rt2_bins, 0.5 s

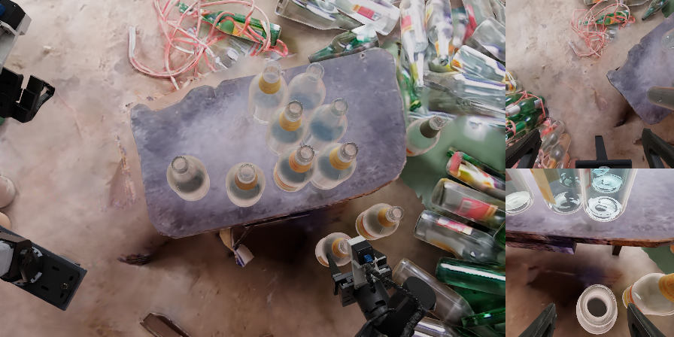R 296 -229 10, 55 62 -55, 73 -68 -4, 67. L 278 350 313, 45 -1 -89, -2 -100 0, 93. Camera 168 -89 1078, 18 9 -98, 45 -90 0

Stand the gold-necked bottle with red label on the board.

0 128 128 128 129 129 127 71 128 128 128 128 128 128 0
